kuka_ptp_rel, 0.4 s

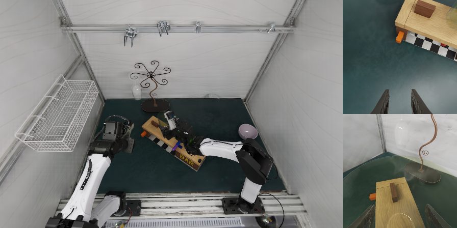R joints 50 104 64 24 11 3, 377 81 198, 76 59 -28, 61 -79 0, 70. L joints -5 58 55 -53 6 8, 261 262 192, 55 -16 -82, -27 -96 1, 30. Camera -135 66 887, 64 -2 -76, -2 -100 1

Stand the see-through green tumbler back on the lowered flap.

R: PTP_REL {A1 -0.01, A2 -0.15, A3 -0.03, A4 -0.02, A5 -0.01, A6 0.00}
R: GRIP(65.2)
L: GRIP(30.4)
